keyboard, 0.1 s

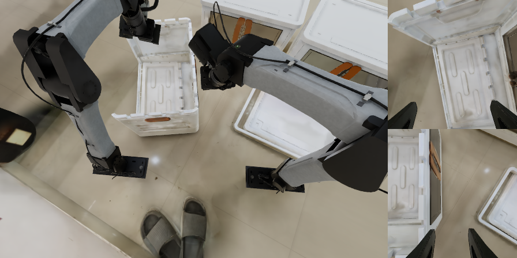R 57 457 322, -2 88 48, 100 0 5, 42. L -212 462 526, -13 90 42, 98 19 -11, 92. Camera 821, -3 95 30, 100 3 0

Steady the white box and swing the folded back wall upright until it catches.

R> a9 f5 s4 x1 L> d6 f5 w3
